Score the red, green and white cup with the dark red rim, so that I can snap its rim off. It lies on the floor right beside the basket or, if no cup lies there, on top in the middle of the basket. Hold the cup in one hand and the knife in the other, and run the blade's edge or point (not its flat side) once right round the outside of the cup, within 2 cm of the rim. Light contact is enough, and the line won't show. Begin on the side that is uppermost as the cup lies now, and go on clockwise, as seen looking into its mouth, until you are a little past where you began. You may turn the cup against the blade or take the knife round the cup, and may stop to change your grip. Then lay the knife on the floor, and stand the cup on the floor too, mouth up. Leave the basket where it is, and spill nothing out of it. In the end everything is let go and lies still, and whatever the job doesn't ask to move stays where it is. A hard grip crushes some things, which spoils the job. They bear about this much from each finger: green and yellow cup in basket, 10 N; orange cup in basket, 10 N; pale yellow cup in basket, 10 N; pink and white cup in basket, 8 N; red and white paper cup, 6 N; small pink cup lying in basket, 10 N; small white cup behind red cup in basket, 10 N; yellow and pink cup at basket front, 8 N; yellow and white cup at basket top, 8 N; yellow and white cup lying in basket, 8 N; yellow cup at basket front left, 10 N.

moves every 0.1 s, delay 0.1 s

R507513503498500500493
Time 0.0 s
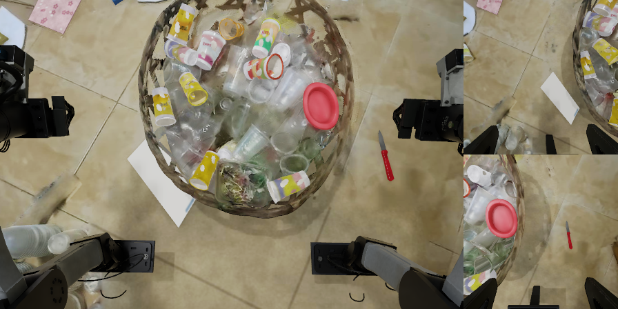C576 R592648306500589546600502497092 L414647309501587549600499499092

R514525505495499500493
R522541509493498499489
R527550512492497499492
R529560511490495500489
R531563511490495500492
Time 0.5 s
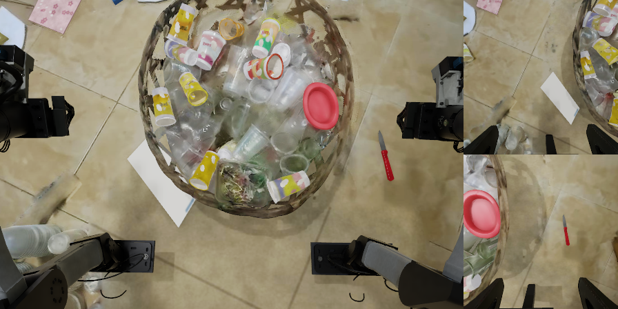C576 R599663309501593537600500496077 L414647309501587549600499499092

R531565510490494501489
R531565509491494501492
R532565507491494500489
R533565506491494500493
R533566504491494500490
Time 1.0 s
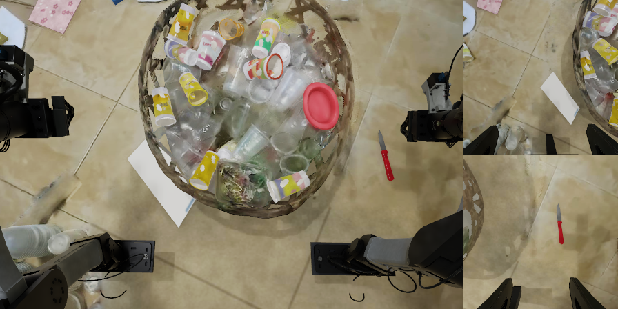C576 R613692313499597523600501499059 L414647309501587549600499499092

R534567502491494499492
R532568500491494499491
R530569499492494498494
R526571498491494498500
R522573496491494499500
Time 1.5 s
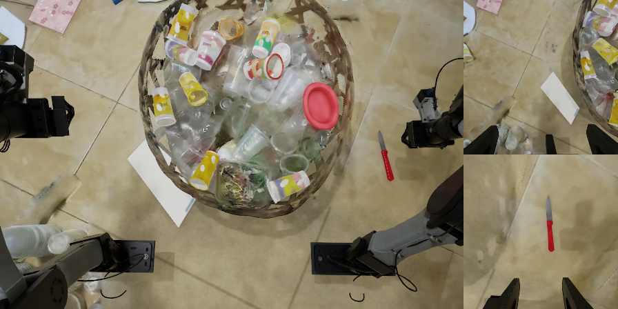C576 R627721316499599512600501504045 L414647309501587549600499499092

R517571496491495499500
R514567496492495499500
R510555499494496498500
R510545502496496497500
R510524507499498497500
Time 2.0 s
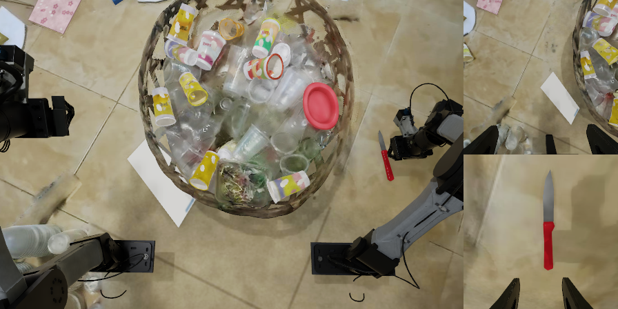C576 R630751313497600499599503510045 L414647309501587549600499499092

R510508509501498497500
R511498513503499497500
R511497514503499497500
R510497513503499497500
R509498511503499497500
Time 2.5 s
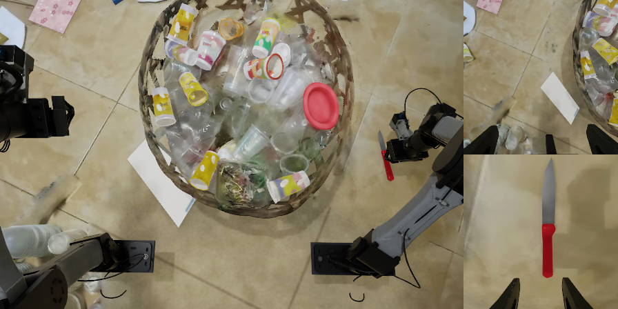C576 R631756312498600497599503511045 L414647309501587549600499499092

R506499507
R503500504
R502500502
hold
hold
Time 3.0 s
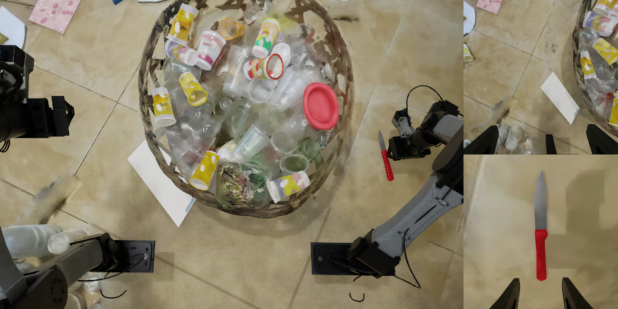C576 R632755314500600499599500512045 L414647309501587549600499499092

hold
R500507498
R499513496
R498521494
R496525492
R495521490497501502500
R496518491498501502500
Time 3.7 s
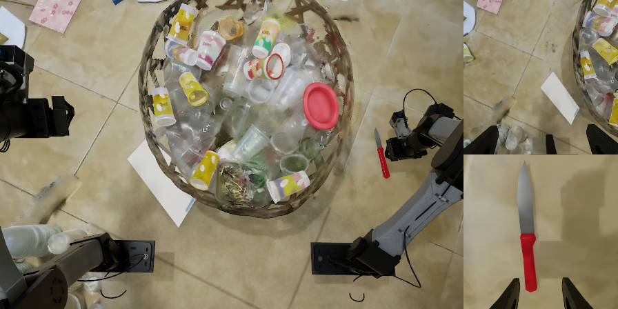C576 R633762315501600500599499512045 L414647309501587549600499499092

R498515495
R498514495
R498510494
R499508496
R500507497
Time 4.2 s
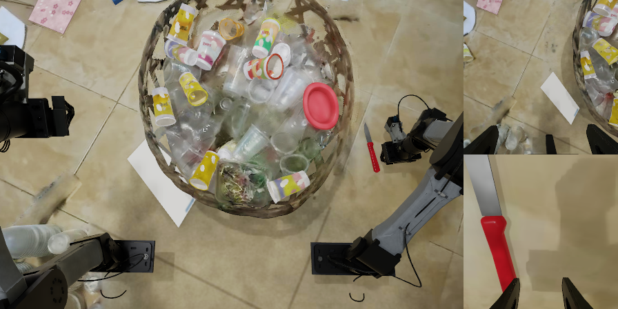C576 R632767314500600499599500512045 L414647309501587549600499499092

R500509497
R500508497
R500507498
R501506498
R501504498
